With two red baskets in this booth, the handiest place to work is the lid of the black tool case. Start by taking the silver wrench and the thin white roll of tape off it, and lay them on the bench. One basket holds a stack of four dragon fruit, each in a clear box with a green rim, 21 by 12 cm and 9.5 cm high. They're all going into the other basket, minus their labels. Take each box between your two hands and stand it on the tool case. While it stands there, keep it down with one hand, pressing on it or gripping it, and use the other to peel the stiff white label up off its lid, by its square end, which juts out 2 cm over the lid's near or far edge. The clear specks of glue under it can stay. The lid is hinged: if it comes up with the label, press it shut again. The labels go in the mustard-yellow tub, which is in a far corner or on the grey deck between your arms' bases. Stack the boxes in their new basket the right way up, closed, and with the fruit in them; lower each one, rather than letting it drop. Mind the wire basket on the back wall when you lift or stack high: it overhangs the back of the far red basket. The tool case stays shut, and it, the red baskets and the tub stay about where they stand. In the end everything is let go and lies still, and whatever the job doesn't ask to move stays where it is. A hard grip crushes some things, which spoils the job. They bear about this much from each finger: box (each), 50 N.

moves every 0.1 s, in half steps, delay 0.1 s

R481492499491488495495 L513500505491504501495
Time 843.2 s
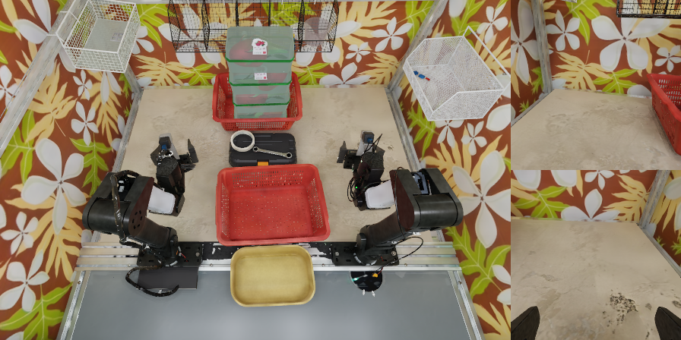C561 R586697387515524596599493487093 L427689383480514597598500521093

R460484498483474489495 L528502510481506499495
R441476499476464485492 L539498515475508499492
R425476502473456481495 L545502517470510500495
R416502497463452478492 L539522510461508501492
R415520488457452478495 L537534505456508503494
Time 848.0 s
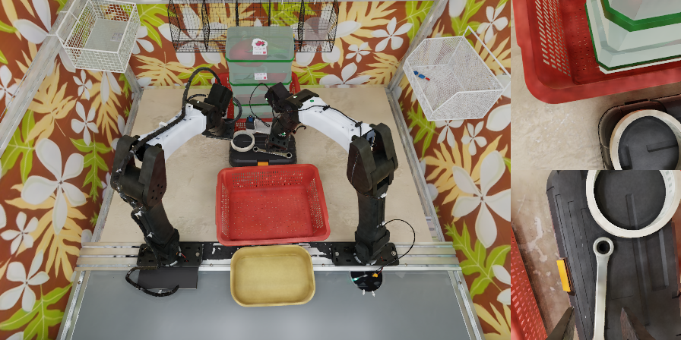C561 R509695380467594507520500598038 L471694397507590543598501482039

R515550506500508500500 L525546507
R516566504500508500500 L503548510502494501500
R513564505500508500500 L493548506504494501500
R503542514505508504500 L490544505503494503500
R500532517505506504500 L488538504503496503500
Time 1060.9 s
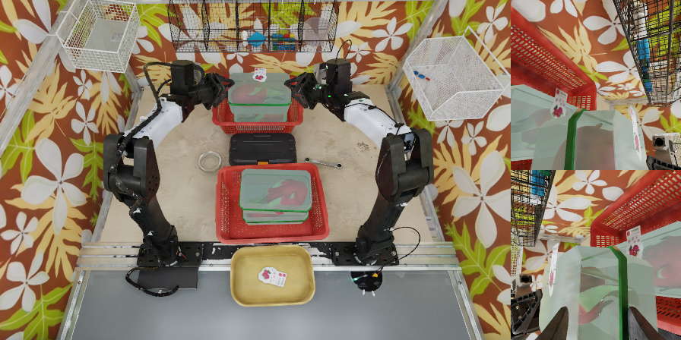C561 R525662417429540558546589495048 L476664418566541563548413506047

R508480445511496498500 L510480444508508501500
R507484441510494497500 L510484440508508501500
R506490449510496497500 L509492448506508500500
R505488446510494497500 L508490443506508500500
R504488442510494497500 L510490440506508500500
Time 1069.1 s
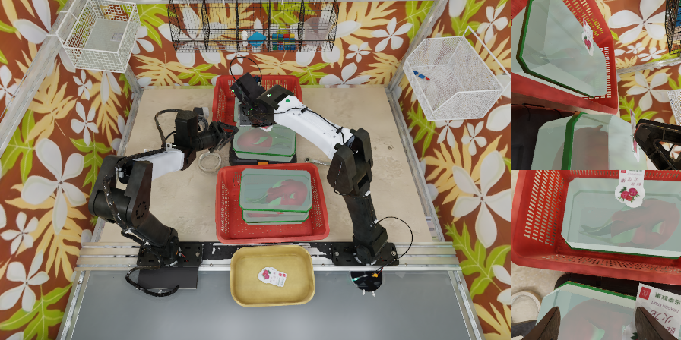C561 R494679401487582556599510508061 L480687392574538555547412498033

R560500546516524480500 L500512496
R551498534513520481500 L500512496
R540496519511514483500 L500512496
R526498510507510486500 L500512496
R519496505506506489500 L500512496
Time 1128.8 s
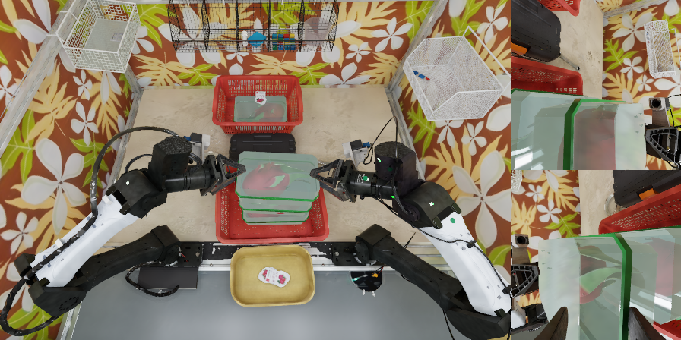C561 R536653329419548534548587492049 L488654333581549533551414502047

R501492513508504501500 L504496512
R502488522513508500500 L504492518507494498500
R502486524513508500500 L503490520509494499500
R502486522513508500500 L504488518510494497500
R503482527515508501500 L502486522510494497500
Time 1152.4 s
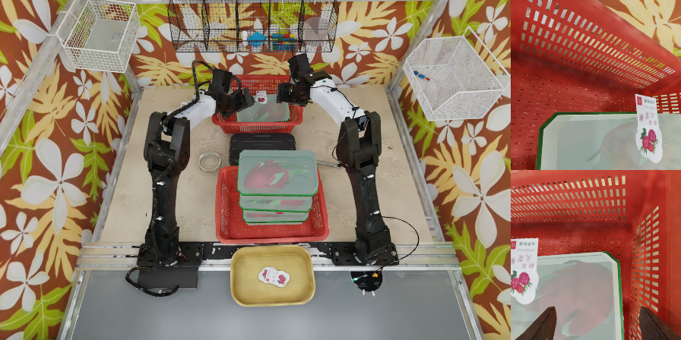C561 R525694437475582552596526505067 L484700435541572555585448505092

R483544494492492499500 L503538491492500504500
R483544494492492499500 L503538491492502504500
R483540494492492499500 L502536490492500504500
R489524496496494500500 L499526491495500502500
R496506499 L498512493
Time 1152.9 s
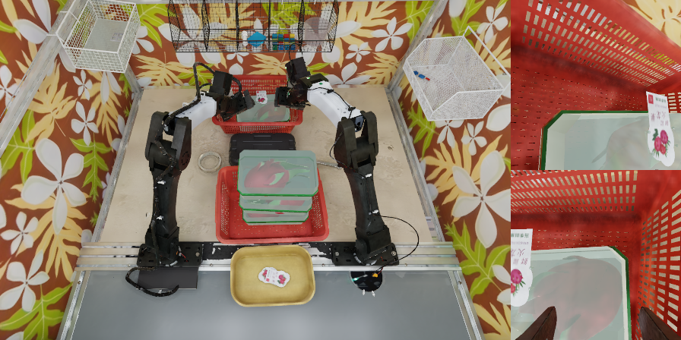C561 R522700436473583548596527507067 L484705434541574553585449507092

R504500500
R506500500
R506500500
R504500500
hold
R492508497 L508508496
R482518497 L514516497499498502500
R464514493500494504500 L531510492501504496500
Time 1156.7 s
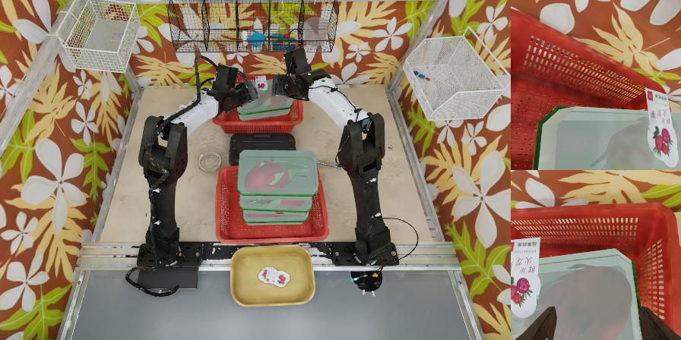C561 R520681438475572565597524509067 L486687433532566568586449508092

R422382475518482526500 L566382495524518481500
R423376472518482526500 L567376493524520481500
R424370463516482525500 L568370485522520480500
R424380463516482525500 L566378484522520480500
R425376455516482525500 L566376478522520480500
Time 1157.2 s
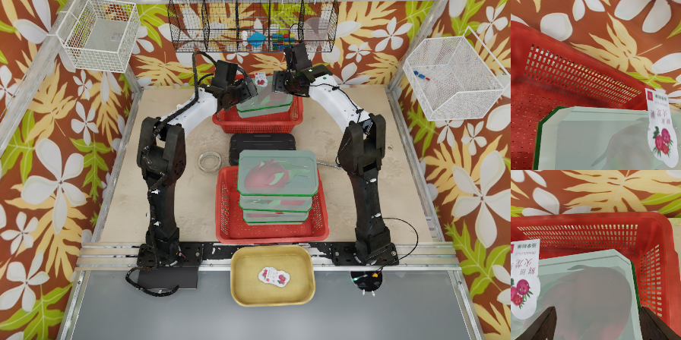C561 R520675437475571566596525509067 L486681433532566568586449508092

R426376441516484525500 L566374465522522480500
R428386448514482525500 L565384469521522482500
R427386437514484525500 L564384460520522482500
R429404422508482524500 L561400446517524483500
R430422406504484523500 L561416429511526483500
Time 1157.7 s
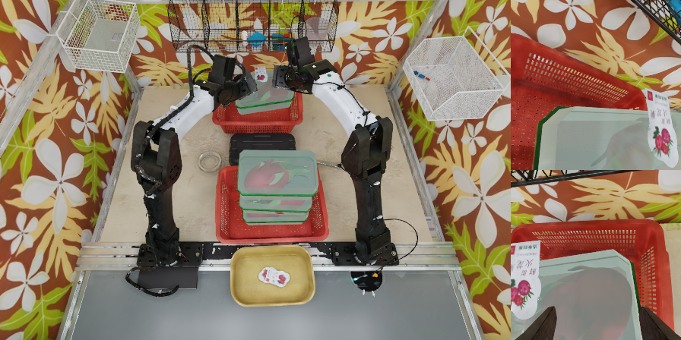C561 R520666432476569568596526508067 L486672428533564569586449506092

R431434393500484523500 L557428415508528484500
R432440390498484523500 L557434410506530483500
R433444388497484525500 L557440408505532481500
R437448389497486525500 L558444406505534481500
R440452390497488525500 L559450404504534478500
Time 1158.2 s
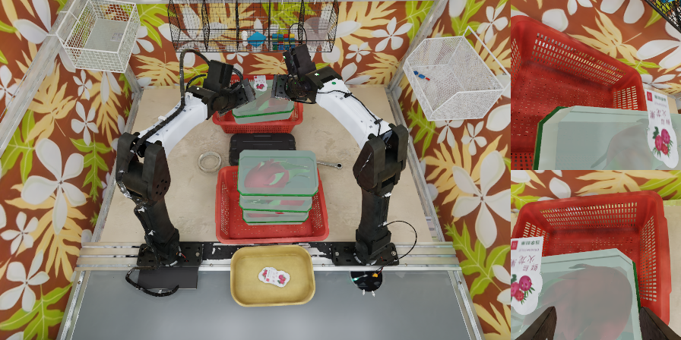C561 R519665415476573563596526507067 L485670413535568565587450506092

R442452393497488525500 L559452404504536478500
R444462404499490525500 L560462413504534478500
R445474418499490525500 L563474423504534478500
R446494439498490527500 L563494440502534477500
R445510458498488527500 L563510455500534477500
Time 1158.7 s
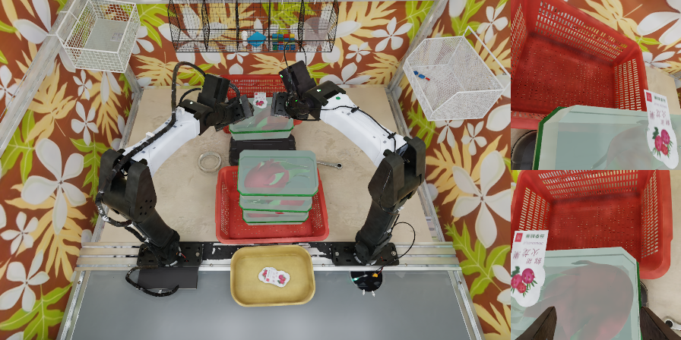C561 R518669397477579557597526504067 L484674397538572558587451503092

R444512477502488529500 L564514472503532475500
R442506489506488530500 L562508482507530475500
R446502495507490528500 L557504489509528476500
R452500497507490526500 L553504494510526478500
R452482502510490525500 L556488499510524478500
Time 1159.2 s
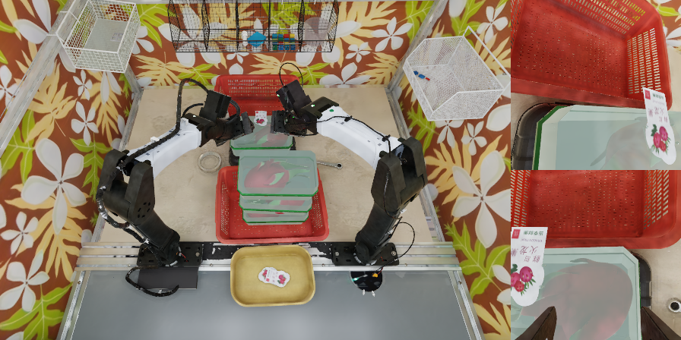C561 R518682392477583550597525502067 L484687392541576551587451504092

R463484501508494520500 L545486504509520482500
R475492499503496516500 L537490505507516486500
R482500496500496513500 L530498505505514487500
R485506494498498510500 L527502502502512488500
R491506495497498508500 L521504501502510490500
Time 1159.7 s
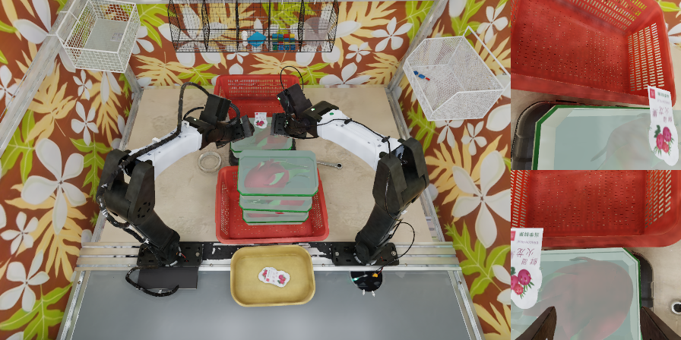C561 R519683392476582552597526503067 L485688392542575551587451502092

R498508495495500507500 L515506501499510491500
R504508495496500505500 L508506501498508493500
R508508495495502502500 L504508501498506493500
R515510495493502502500 L499508502498506495500
R519510494494504500500 L493510502497504497500
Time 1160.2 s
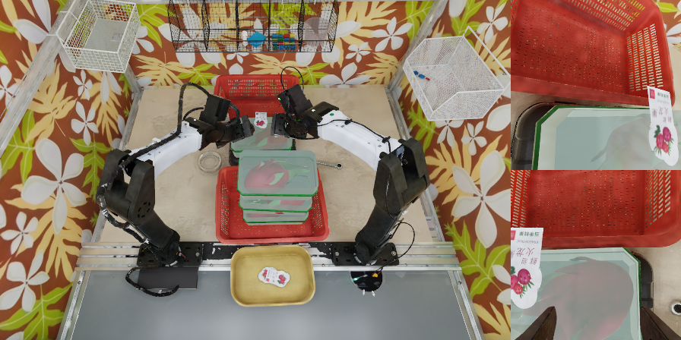C561 R519683392476582552596526503067 L485688392542575552587450501092

R522512493494504500500 L493510502
R520510492494504498500 L493510502
R519510494494504498500 L493510502
R521510495492504497500 L493510502
R519510494494504498500 L493510502
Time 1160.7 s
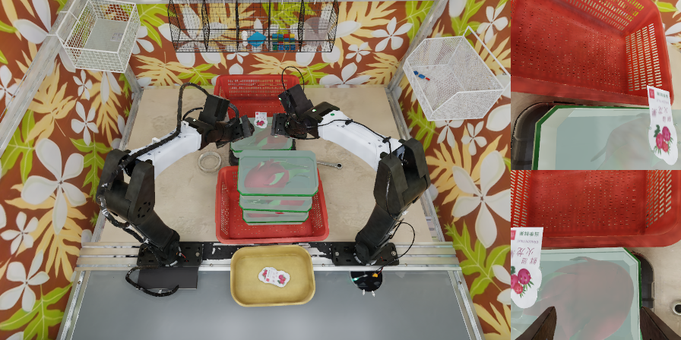C561 R519683392475582552596527503067 L485688392543574551586449500092

R519510494494504498500 L496510499
R519510494495504496500 L498508499
R519510494495504496500 L498508499
R517510494496504494500 L497508501
R514508492496504494500 L497508501
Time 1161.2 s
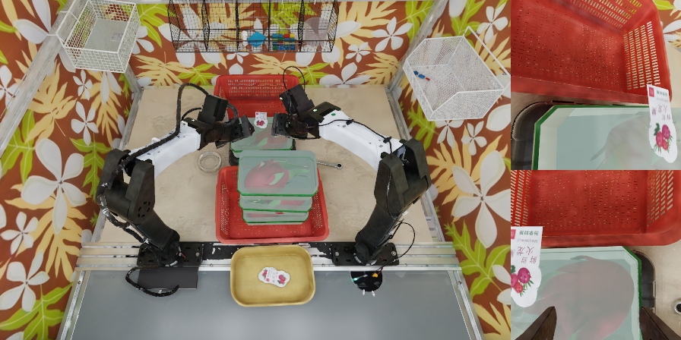C561 R519683392474582550596529502067 L485688392545574550586448499092

R513508494496502494500 L498508499
R510508495496502494500 L496506499
R510508495498502495500 L496506499
R509506499 L496506499
R509506499 L496506499
R507506498 L496506499
R507506498 L496506499
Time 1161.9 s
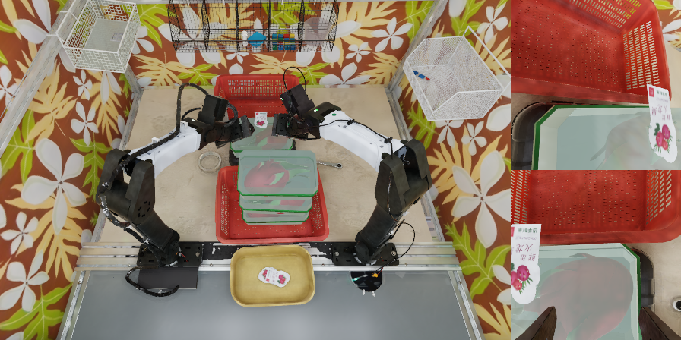C561 R519683391474583550596529502067 L485688392545574550585448499092

R507506498 L496506499
R506506500 L496506499
R504506500 L496506499
R504506500 L496506499
R504506500 L496506499
R504506500 L496506499
R504506500 L496506499
R503506499 L498506499
R502506501 L498506499
R502506501 L498506499
R502506501 L498506499
R502504501 L499506497
R502504501 L499506497
R503492499 L488488498
R503480499 L477470498
R504466500 L463460497497500490500
R502452501 L452450497499498478500
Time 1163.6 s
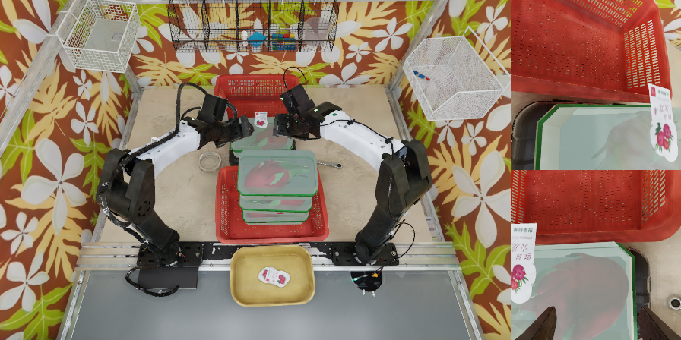C561 R521683391478584549597526500067 L483688392546575548585448501092

R484442515504500500500 L452448497504500467500
R461436530511498500500 L460446494508502460500
R436436551520498499500 L475442493513504454500
R421438558523498500500 L484436498518504451500
R412440559526498499495 L487432500519504447495
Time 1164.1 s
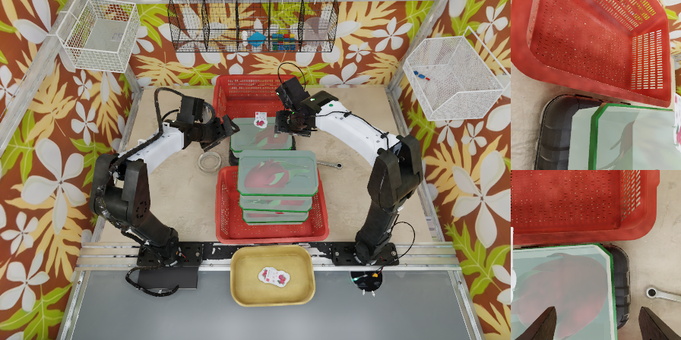C561 R522681393491588547599512497067 L472690390557569545574433509092

R413442562528500500495 L488428504522504446495
R419444564529502502495 L492428505524504447493
R418448561528502504500 L493428506526506448500
R415450562530502507500 L498432506526506448493
R419454557528502506500 L499434508526506452495
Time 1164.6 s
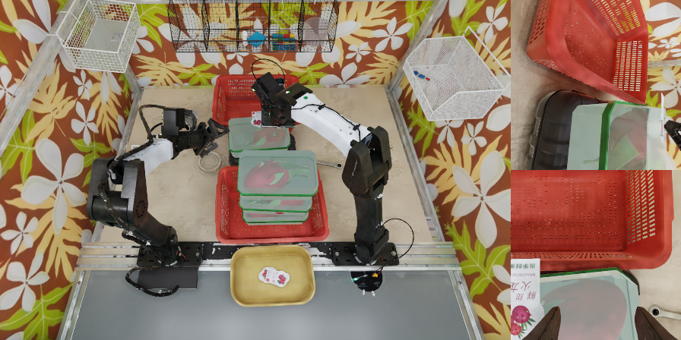C561 R512681401503585553600498498060 L467692389572552547552416513082

R434458546524502509500 L505434510527506461500
R437464538520500514500 L513440511528508465491
R436470534519498518500 L515446510526506469495
R434476535518498520500 L516452508525506473495
R435478531517498523500 L512448509525506479500
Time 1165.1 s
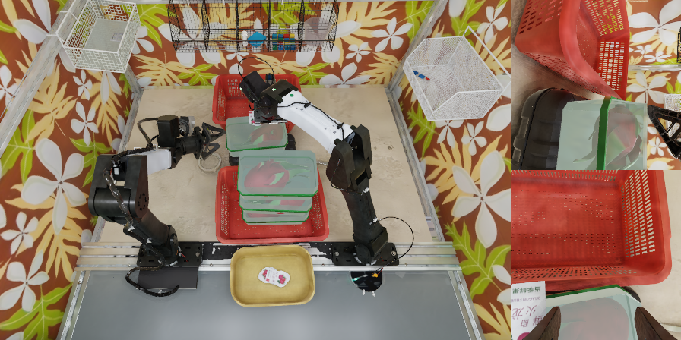C561 R510681406512581557599489495060 L468694389579537548536407513074

R437480526514496525500 L514444509526506486495
R437482519514494526500 L518444509527506491494
R437486521514494526500 L519452507524506492495
R437490521512494526500 L519460505522506493500
R437490519512494526500 L520462503519506494500
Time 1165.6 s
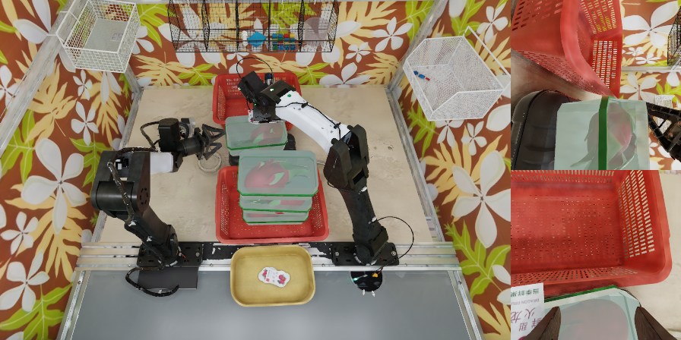C561 R510681408513580559599488494060 L469694390581532550531406510067

R438490518512494526500 L520458503518506496500
R438488518509492527500 L519458501518506496500
R437488515509492527500 L517458500518506496500
R438488513507492526500 L515460501518506496500
R438488513507492526500 L515460501518506498500
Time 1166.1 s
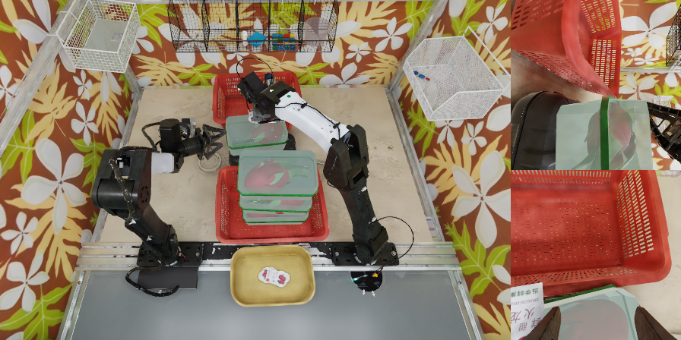C561 R510681408514579560599488493060 L469694390581531550531405510067

R438486513507492526500 L515460499518506498500
R442486513508492524500 L515460499518506498500
R445486511508492524500 L513462500516506497500
R450484507507492522500 L511464500514506497500
R459484502505494517500 L506470502511504498500
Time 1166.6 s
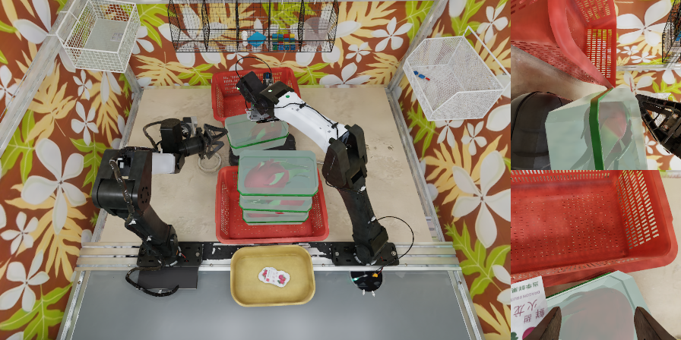C561 R505682410506579561600496495059 L471691390582528550530405505067

R482484502505498508500 L499480502507502498500
R520486514505506498500 L494494504
R540488519505510493500 L492500505
R542490518505510491500 L492504505
R536490511503510491500 L494504504
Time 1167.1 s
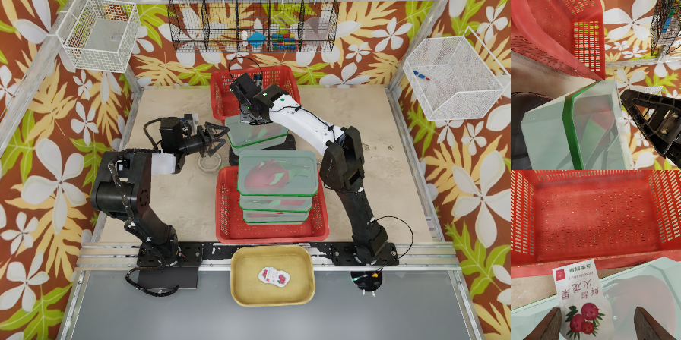C561 R499681409498579561600503499059 L472688390583526549529404500067

R525490503503506492500 L494504504
R512492496502502494500 L494504504
R505492493 L494504504
R500494494 L495506502
R500494494 L498506499
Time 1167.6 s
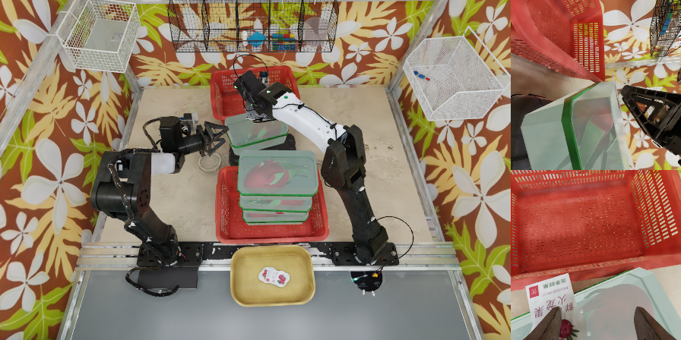C561 R502681411503578563600500496059 L472688390583526550529404500066

R498494493 L500506500
R498494493 L500504500
R498494495 L500504500
R498492495
R499490497
